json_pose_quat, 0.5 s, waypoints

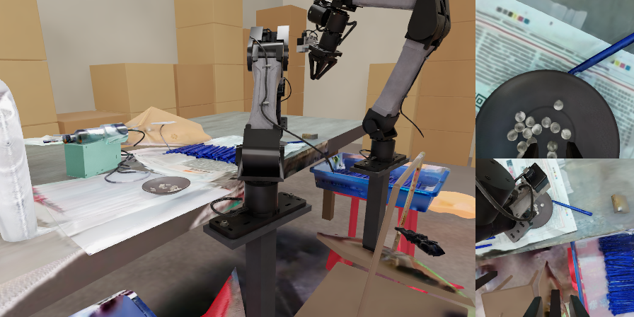R 245 -257 261, 41 -1 -91, -2 -100 0, 24. L 369 -190 28, 30 -38 -87, -77 -64 1, 25. Camera -369 628 267, 73 -63 -27, -66 -75 -2
{"right": {"position": [0.245, -0.257, 0.261], "rotation": [0.004, 0.978, -0.007, 0.209], "gripper": 0.024}, "left": {"position": [0.369, -0.190, 0.028], "rotation": [0.110, 0.877, -0.410, 0.225], "gripper": 0.025}}

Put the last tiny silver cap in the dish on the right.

{"right": {"position": [0.244, -0.257, 0.261], "rotation": [0.007, 0.978, -0.010, 0.210], "gripper": 0.025}, "left": {"position": [0.356, -0.175, 0.105], "rotation": [0.111, 0.877, -0.410, 0.225]}}
